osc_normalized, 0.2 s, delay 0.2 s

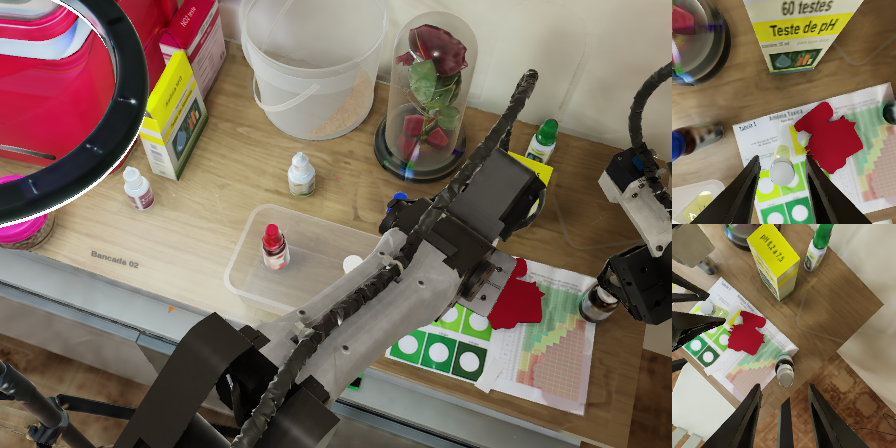R 281 -225 111, 40 12 -91, 29 -96 0, 48. L 340 -82 42, 32 -28 -91, -66 -75 0, 47. Camera 40 107 777, 45 -8 -89, -17 -99 0

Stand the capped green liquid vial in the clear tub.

[0.000, 0.000, 0.000, 0.000, 0.000, 0.000, -0.02, -0.005, 0.008, 0.019, 0.005, 0.006, 0.000, 0.74]
